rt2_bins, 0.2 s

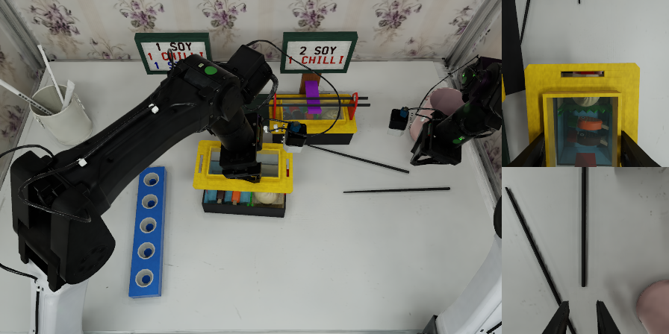R 398 -369 73, 8 25 -97, 95 -31 0, 24. L 345 -16 137, 0 -34 -94, -100 5 -2, 65. Camera 8 -9 717, 49 0 -87, 0 -100 0

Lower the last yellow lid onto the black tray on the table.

0 128 128 128 128 128 128 181 128 128 128 128 128 127 74
